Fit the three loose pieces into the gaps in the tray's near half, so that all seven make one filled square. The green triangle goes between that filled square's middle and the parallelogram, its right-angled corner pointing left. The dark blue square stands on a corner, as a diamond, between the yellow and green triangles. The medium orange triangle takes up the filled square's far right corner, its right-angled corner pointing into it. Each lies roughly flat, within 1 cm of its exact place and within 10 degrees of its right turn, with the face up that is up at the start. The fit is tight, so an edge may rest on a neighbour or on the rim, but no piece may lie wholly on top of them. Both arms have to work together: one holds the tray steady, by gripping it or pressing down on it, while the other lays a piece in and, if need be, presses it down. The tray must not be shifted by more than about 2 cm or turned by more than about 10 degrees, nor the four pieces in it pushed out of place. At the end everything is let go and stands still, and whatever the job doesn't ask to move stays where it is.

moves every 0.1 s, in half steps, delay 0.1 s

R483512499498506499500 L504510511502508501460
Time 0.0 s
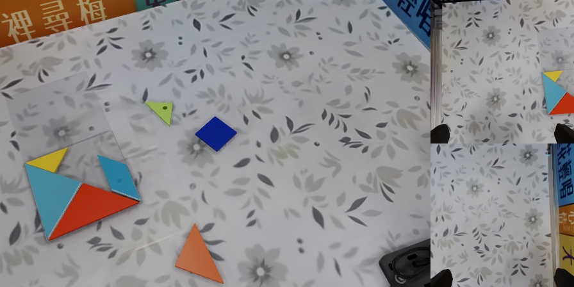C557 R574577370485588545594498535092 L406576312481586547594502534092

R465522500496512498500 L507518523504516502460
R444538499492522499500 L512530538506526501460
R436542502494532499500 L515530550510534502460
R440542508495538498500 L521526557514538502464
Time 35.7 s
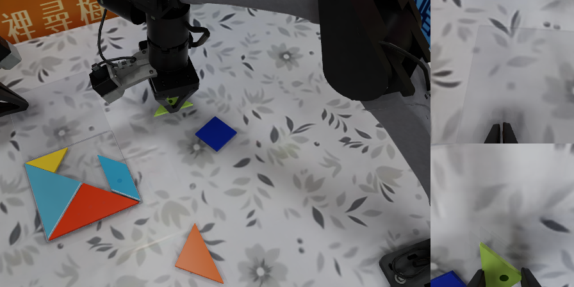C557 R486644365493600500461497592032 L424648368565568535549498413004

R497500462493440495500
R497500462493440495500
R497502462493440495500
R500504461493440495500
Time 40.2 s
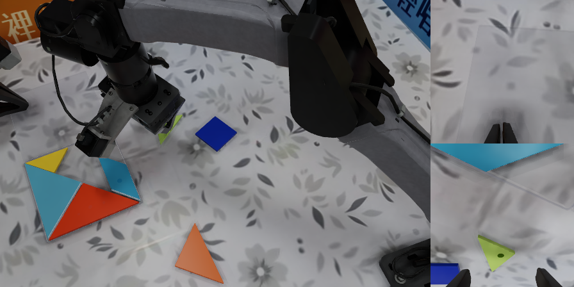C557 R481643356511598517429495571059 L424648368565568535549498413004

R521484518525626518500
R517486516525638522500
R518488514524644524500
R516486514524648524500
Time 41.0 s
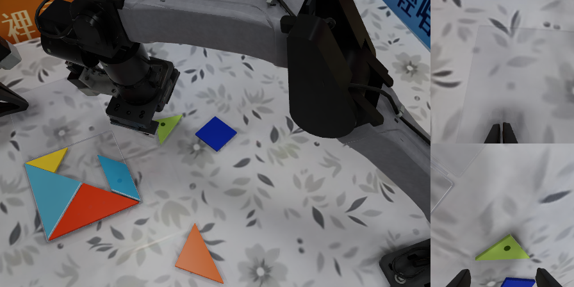C557 R482642356512598518550478584059 L424648368565568535549498413004

R513488515525652527500
R513488515525650527500
R512488516525652527500
R512488516525652527500
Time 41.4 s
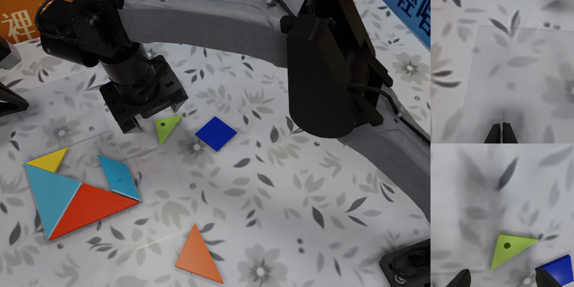C557 R482642356512598518594483530059 L424648368565568535549498413004

R512488516525652527500
R512488516523632521500
R512488516521612518500
R512488516517576510500
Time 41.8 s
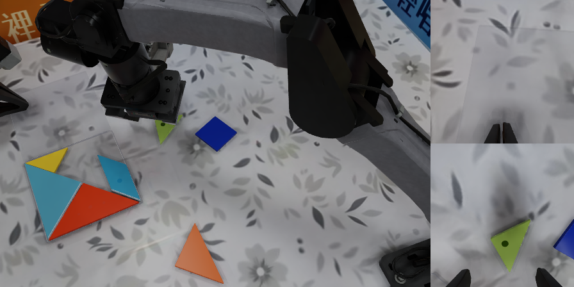C557 R481642356512598518594495468059 L424648368565568535549498413004

R512488516514548504500
R512488516512528499500
R512488516510516498500
R512488516509510495500
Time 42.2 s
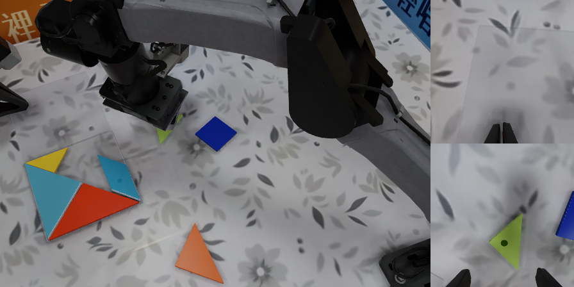C557 R481642356511598518588499452059 L424648368565568535549498413004

R515488515509508495500
R515488515509508495500
R515488515509508495500
R515488515509506495500
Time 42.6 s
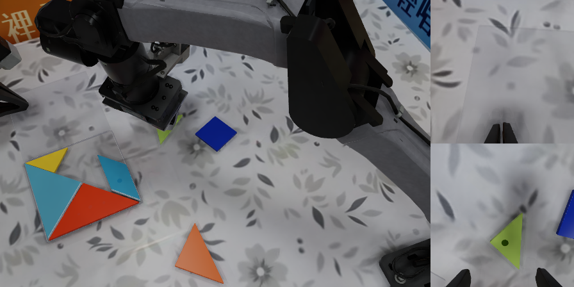C557 R481642356511598518587499451059 L424648368565568535549498413004

R515488515509506495500
R515488515509506495500
R515488515509506495500
R515490515509506495500
R515490515509506495500
R515490515507506494500
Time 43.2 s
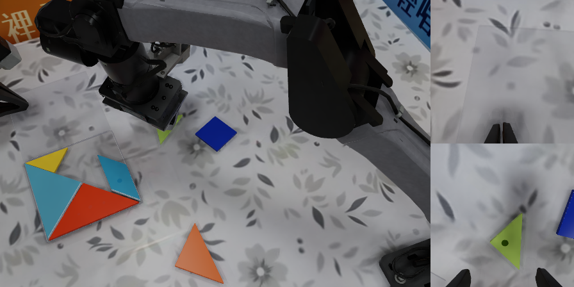C557 R481642356511598518587499451059 L424648368565568535549498413004

R515490515507504494500
R515490515507504494500
R513490515507504494500
R513490515507504494500
R515490515507504494500
R515488515507504494500
R515490515507504494500
R513488515507504494500
R513490515507504494500
R513488515507504494500
R517496516507504494500
R518504519507504494500
R519512521507504494500
R516516523509504495500
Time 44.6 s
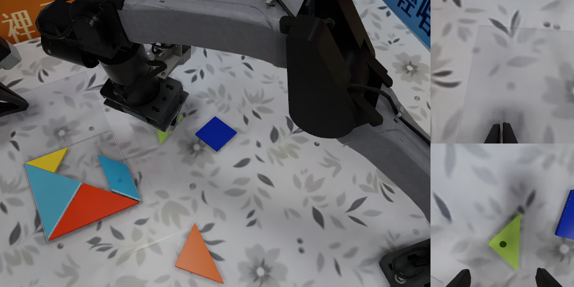C557 R482644356514598517587497451059 L424648368565568535549498413004

R511514525509504500500
R508510527511504500500
R505506528510504502500
R502500529512504503500
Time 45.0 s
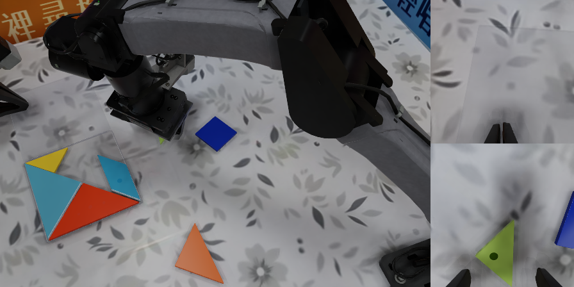C557 R483649355515597517587495451059 L424648368565568535549498413004

R505498528510504502500
R508496527511504500500
R508494527511504500500
R508494527511504500500
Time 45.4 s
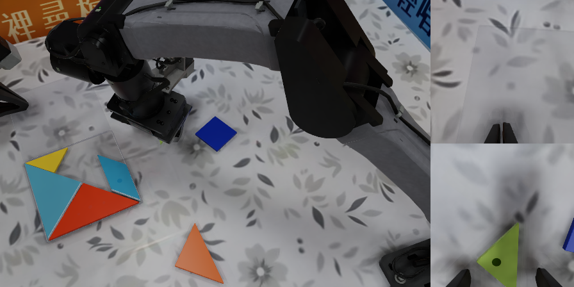C557 R483650356514597517587496450059 L424648368565568535549498413004

R508494526509504500500
R508496526509504500500
R508498526509504500500
R508502526509504500500
R508504526509504500500
R508506526509504500500
R508506526509504500500
R508506526509504500500
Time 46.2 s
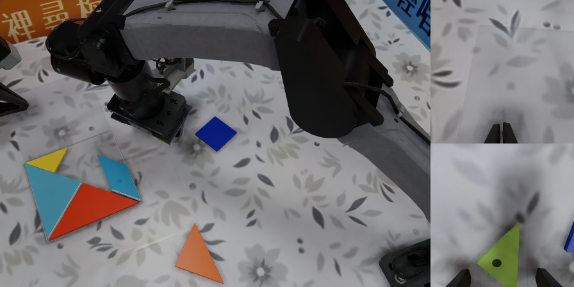C557 R483650356514597517587496450059 L424648368565568535549498413004

R508506526509504500500
R508506526509504500500
R508506526509504500500
R508506526509504500500
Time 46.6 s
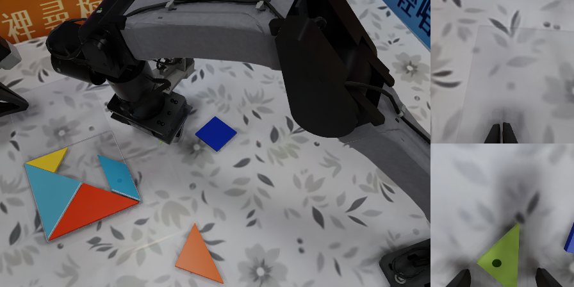C557 R483651356514597518587497450059 L424648368565568535549498413004

R508506526509504500500
R508506526509504500500
R508498526509504500500
R508492526509504500500
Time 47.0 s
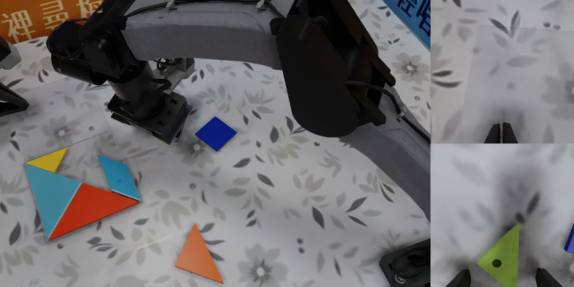C557 R483651356513598518587497450059 L424648368565568535549498413004

R509488528509504500500
R512484532509504500500
R513484534509504500500
R516484538509504500500
R514484537509504500500
R514484537509504500500
R512484532510502498500
R508484526508500497500
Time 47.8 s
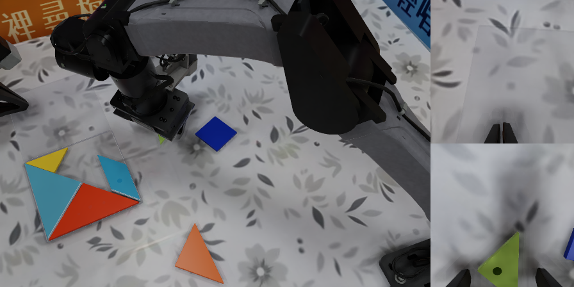C557 R484651358514597518586497449059 L424648368565568535549498413004

R507484523507500499500
R507484523507500499500
R507484523507500499500
R507484523507500499500
R507484523507500499500
R506484520507500499500
R504486515507500499500
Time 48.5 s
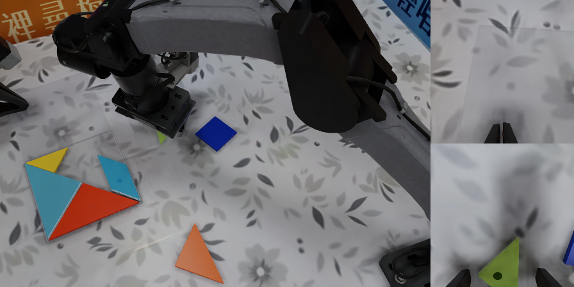C557 R485650359514597519586497449059 L424648368565568535549498413004

R500486509
R500488504
R499488502
R500490500
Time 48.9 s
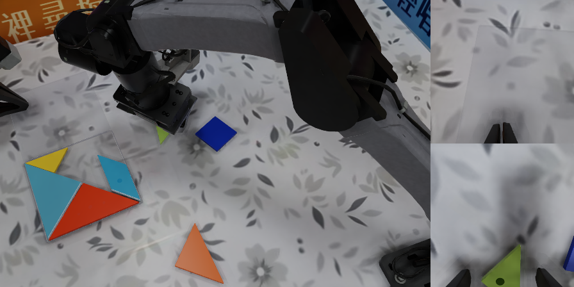C557 R485650360515597520586498449059 L424648368565568535549498413004

R500490500
R500490500
R500490500
R500490500
R500490500
R500490500
R500490500
R500490500
R500490500
R500492500
R501492498
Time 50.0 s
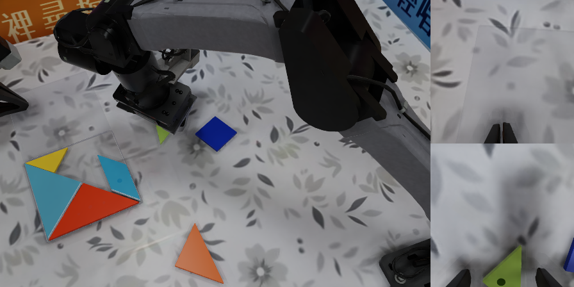C557 R485650361515597521586498449059 L424648368565568535549498413004

R501494498
R501494498
R497494492
R494494484
R496496485
R498498486
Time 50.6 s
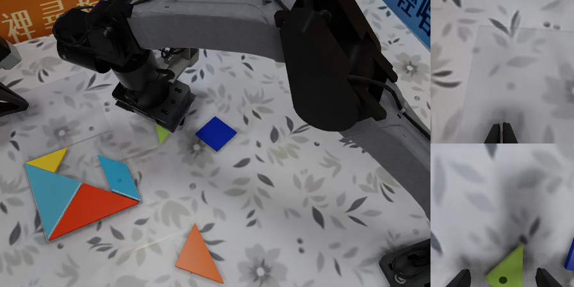C557 R484649361514597521586499449059 L424648368565568535549498413004

R495500482
R495500482
R496502485
R498506486
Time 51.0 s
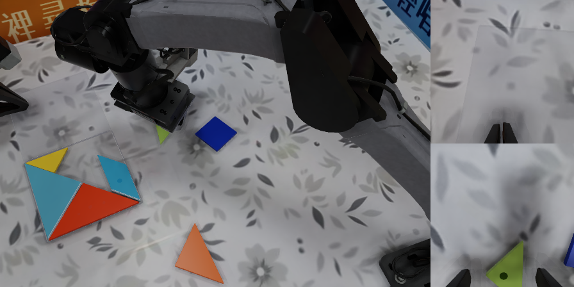C557 R484648360514597522586499449059 L424648368565568535549498413004

R500508489
R500512489
R500514489
R500516489
R500518489
R500520489
R499524488
R500524489
R500524489
R499524488
R499522488
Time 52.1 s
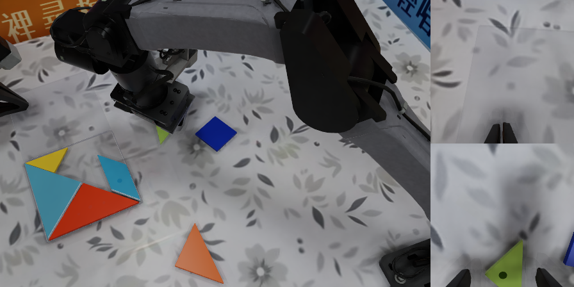C557 R484649360514597521586499449059 L424648368565568535549498413004

R499522488
R499522488
R498520490
R498520490
R495516491
R494516493
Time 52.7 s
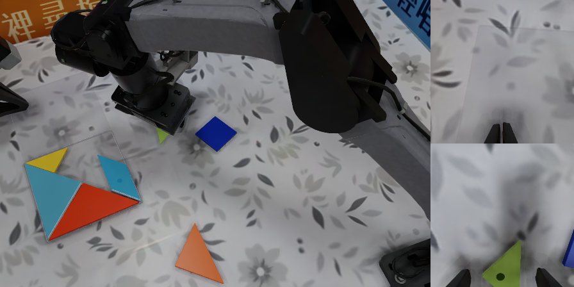C557 R484649360515597521586498450059 L424648368565568535549498413004

R496516494
R496516494
R496516494
R494516493
R497516492
R497514492
R498514495
R497510497
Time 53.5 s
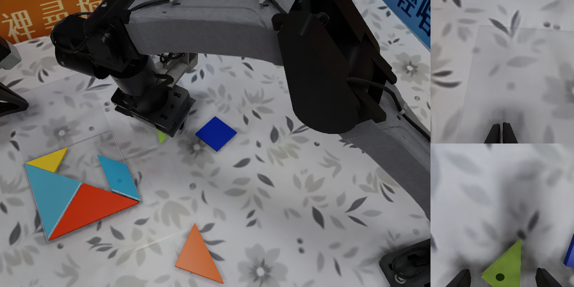C557 R484650359515597521586498449059 L424648368565568535549498413004

R497510497
R497510497
R497510497
R497510497
R497510497
R497510497
R498510495
R499508497
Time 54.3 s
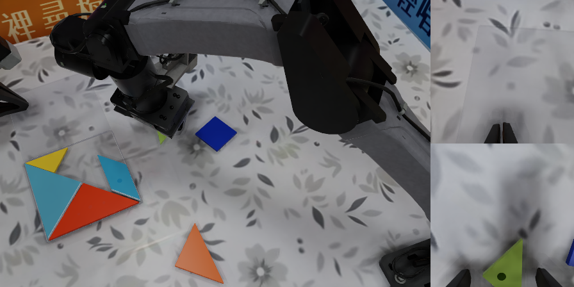C557 R484650359514597522586499449059 L424648368565568535549498413004

R501508498
R503508499
R503508499
R503510499
R501510498
R501508498498500499495
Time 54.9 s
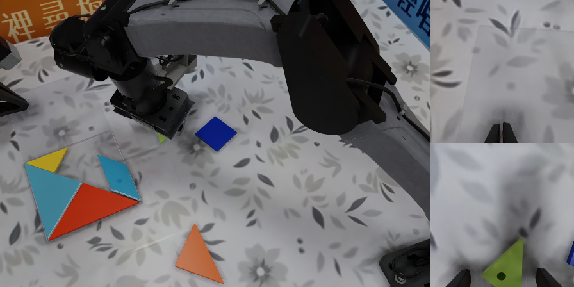C557 R484650359514597522586499449059 L424648368565568535549498413004

R501508498498500499495
R503508499498500499492
R503508499498500499492
R501508498498500499492
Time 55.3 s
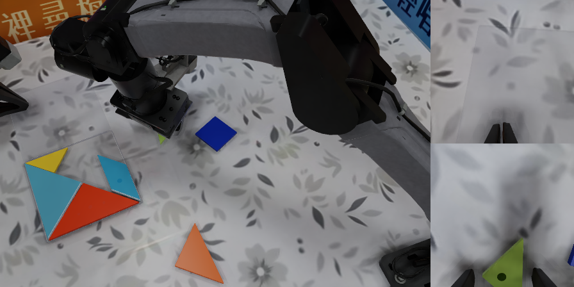C557 R483651359514597522586499449049 L424648368565568535549498413004

R503506497499500497492
R503506497499500497492
R503506497498500499492
R503506497499500497492
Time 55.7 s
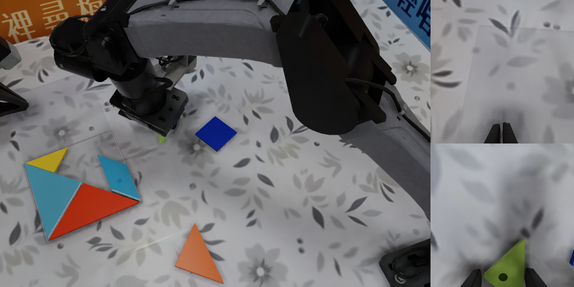C557 R483651359514597522586500449037 L424648368565568535549498413004

R503506497499500497492
R503506497498500499492
R503506497498500499492
R503506497498500499495
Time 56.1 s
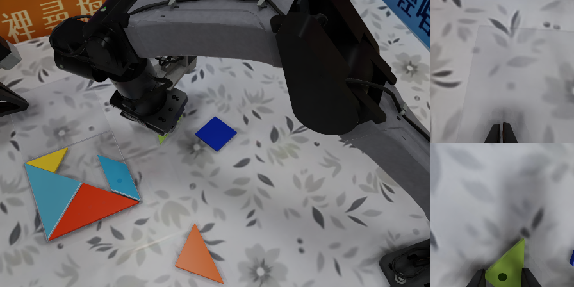C557 R483651359514597522586500449032 L424648368565568535549498413004

R503506497498500499495
R500488500499500502506 L500502500
R495468502501500507500 L500506500
R482442496505490513500 L500508500
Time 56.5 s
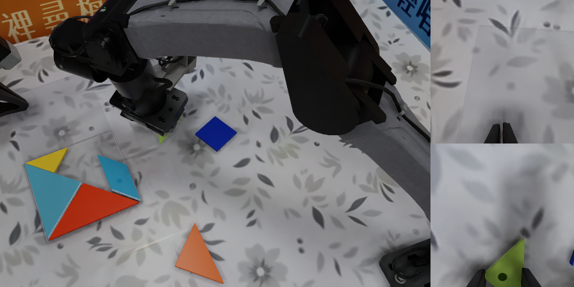C557 R483651359514597522586500449032 L424648368565568535549498413004

R469416491506480520500 L500512500
R467412490506478520500 L500512500
R453412482508466521500 L500514500
R449426473507456518500 L500516500
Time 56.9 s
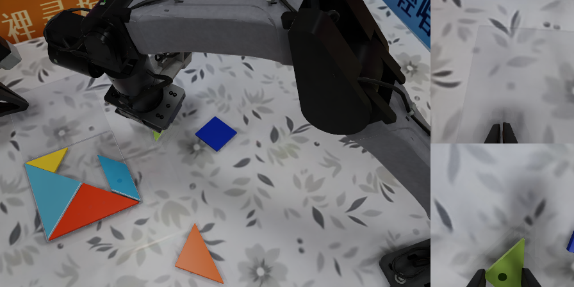C557 R480644357507597525589505455032 L424648368565568535549498413004

R446444465506448516500 L500516500
R443450460505444513500 L500516500
R443454460506442511500 L500516500
R441454461505440513500 L500516500
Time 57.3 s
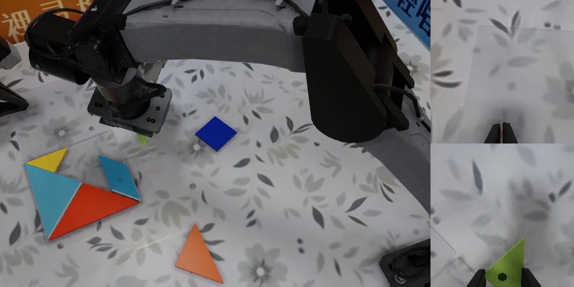C557 R474642351499596528597507478032 L424648368565568535549498413004

R442456459505440513500 L501516498
R441456454505440513500 L501516498
R442458453506440511500 L502516496
R440460452506438511500 L502516496
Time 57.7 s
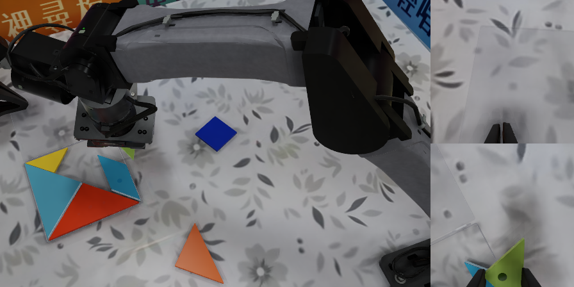C557 R468642344492596528600507505032 L424648368565568536549499413004

R446464454506442511500 L502516496
R450468460504448511500 L502516496
R460468471504460511500 L502516496
R464468478501468512500 L501514498
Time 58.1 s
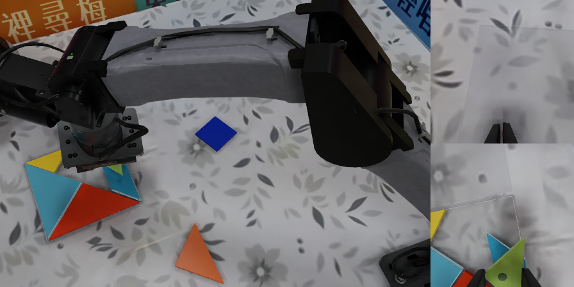C557 R463642337487595527596505528032 L424649368565568535549499413004

R467472481501472512500 L501512498
R471476481500474511500 L501510498
R473480482500478509500 L501512498
R474482484500482509500 L501512498
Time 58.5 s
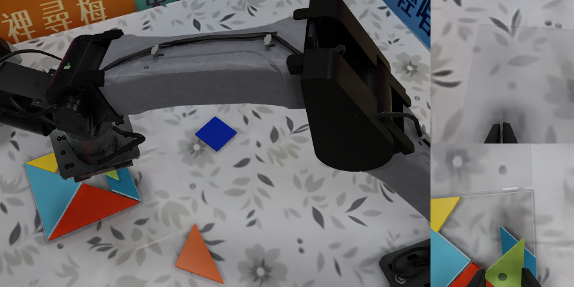C557 R462643335485595527593504537032 L424649368565568535549499413004

R475484487499484508500 L501512498
R478488490499488508500 L501512498
R481492494497490507500 L501510498
R481492494497492507500 L501510498
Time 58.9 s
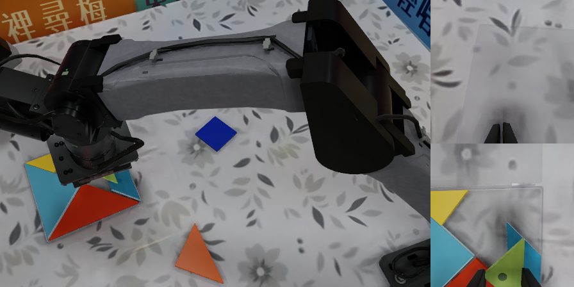C557 R461643334484595527591504540032 L424649368565567536549499413004

R481492494497492507500 L501510498
R483492495497492507500 L501510498
R483492495497492507500 L501510498
R483492495497492507500 L501510498
R483492495497492507500 L501510498
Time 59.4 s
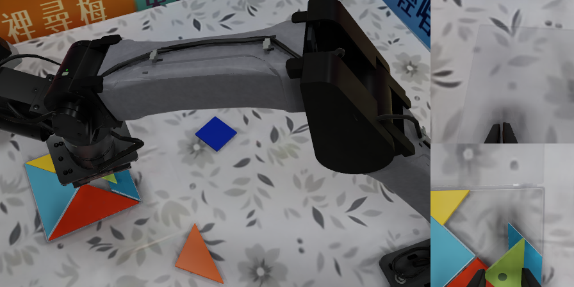C557 R461643334484595527591504541032 L424649368565567536549499413004

R483490495497494507500 L501510498
R483490495497494507500 L499510497
R483490495497494507500 L499510497
R483490495497494507500 L499510497
R483490495497494507500 L499510497
R485490495498494505500 L500510496
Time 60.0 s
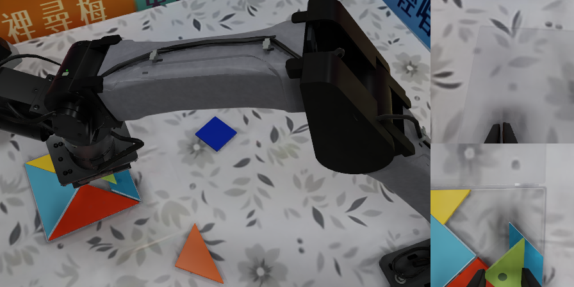C557 R461643334483595526591505542032 L424649368565567536549499413004

R486490496499496506500 L500510496
R489490500 L499510497
R489490500 L499508497
R492492499 L500508496
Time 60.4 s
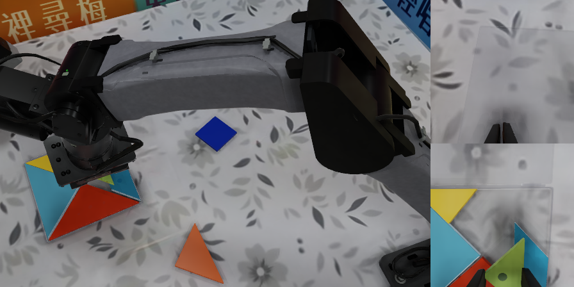C557 R460643334481595525590506543032 L424649368565567536549499413004

R494492499 L500508496
R494492499 L499508497
R494492499 L498510495
R496492500 L498510495
R496492500 L500510496
R494492499 L500508496
R496492498 L499508497
R496492498 L500510496
R496492498 L498508495
R494498499500498500500 L498508495
R492506499 L500510496
R490510498 L499508497
R488516497499498497500 L499508497
R488516497 L498508495
R490520498 L500508496
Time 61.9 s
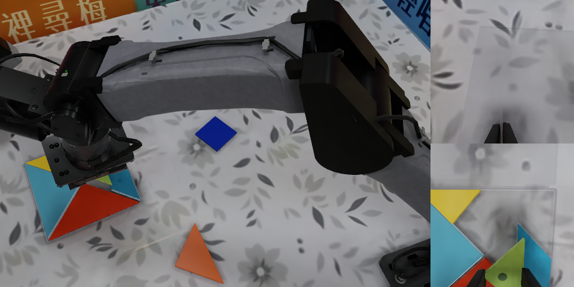C557 R458643334480595525590507543032 L424649368565567536549499413004

R496524498498498495500 L499508497
R498524499498498495500 L499508497
R498524499498500495500 L499508497
R498522499 L500508496
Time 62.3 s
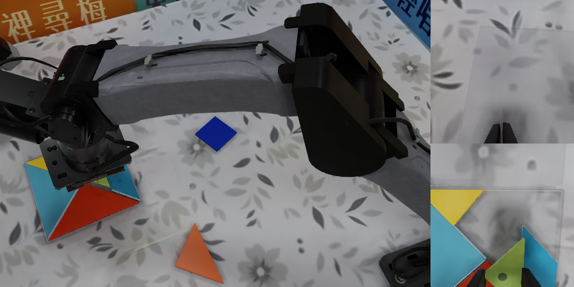C557 R458645333481595525590507544032 L424649368565567536549499413004

R496518500 L500508496
R496516500 L500508496
R496514500 L499510497
R497512501 L500510496
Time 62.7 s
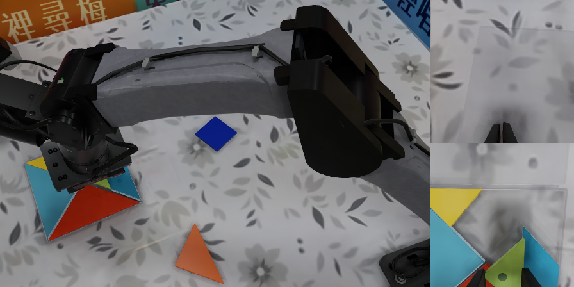C557 R458646333481595524590506544032 L424649368565567536549499413004

R497512501 L497508497
R497512501 L500508496
R497512501 L500508496
R497512501 L500508496
R497512501 L497508497
R500510500 L500510496
R503508499 L500508496
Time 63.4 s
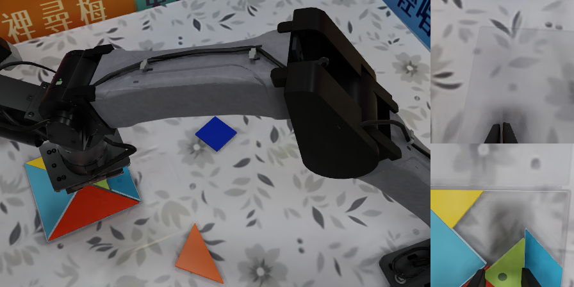C557 R457647333482595524590506544032 L424649368565567536549499413004

L498508495
L498510495
L500508496
R503500499499500497514 L499508497
